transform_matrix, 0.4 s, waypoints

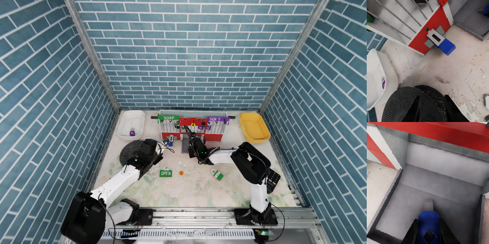R 390 -10 19, 68 23 -70, 31 -95 0, 27. L 316 200 125, 74 -14 -66, -56 -67 -49, 32. Camera -126 60 893, 64 -1 -77, 0 -100 1
right matrix: 0.662 0.315 0.681 0.390 0.218 -0.949 0.227 -0.010 0.718 -0.001 -0.697 0.019; gripper: 0.027
left matrix: 0.368 -0.565 0.738 0.316 -0.732 -0.666 -0.145 0.200 0.574 -0.487 -0.659 0.125; gripper: 0.032

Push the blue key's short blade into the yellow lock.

right matrix: 0.662 0.314 0.681 0.390 0.218 -0.949 0.226 -0.010 0.717 -0.002 -0.697 0.019; gripper: 0.000
left matrix: 0.346 -0.559 0.754 0.320 -0.724 -0.670 -0.164 0.197 0.597 -0.489 -0.636 0.132
